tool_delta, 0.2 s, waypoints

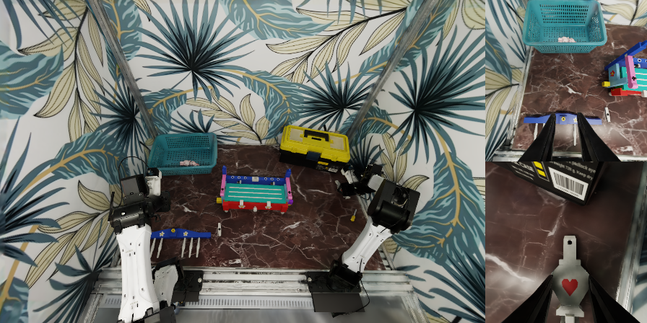R 552 875 530, -11 89 43, 98 2 22, 51. L -283 651 351, -3 77 64, 100 -2 6, 32. Camera 893, 2 78 63, 100 -2 0

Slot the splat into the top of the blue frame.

R514492465501504496459 L503539497484514506501
